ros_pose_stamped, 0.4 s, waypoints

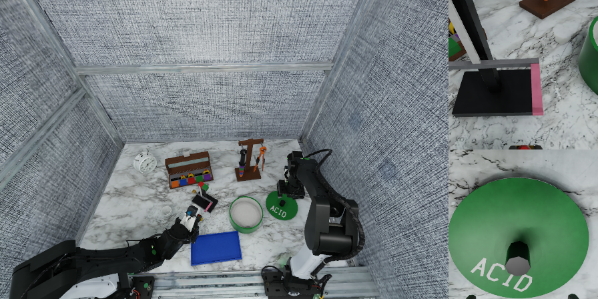R 308 -347 85, 3 -1 -100, -14 -99 0, 61. L 226 45 89, 76 -46 -46, -54 -84 -6, 12. Camera -61 -66 846, 66 -1 -76, -3 -100 -1
right_pose: {position: {x: 0.3077, y: -0.3471, z: 0.0846}, orientation: {x: 0.998, y: -0.069, z: 0.013, w: 0.003}}
right_gripper: {position: 0.0608}
left_pose: {position: {x: 0.2259, y: 0.0447, z: 0.0886}, orientation: {x: 0.814, y: -0.258, z: 0.506, w: 0.122}}
left_gripper: {position: 0.0117}

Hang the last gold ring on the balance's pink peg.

right_pose: {position: {x: 0.3048, y: -0.3454, z: 0.0800}, orientation: {x: 0.998, y: -0.067, z: 0.000, w: 0.005}}
right_gripper: {position: 0.0617}
left_pose: {position: {x: 0.2309, y: 0.0289, z: 0.1165}, orientation: {x: 0.790, y: -0.243, z: 0.539, w: 0.161}}
left_gripper: {position: 0.0000}
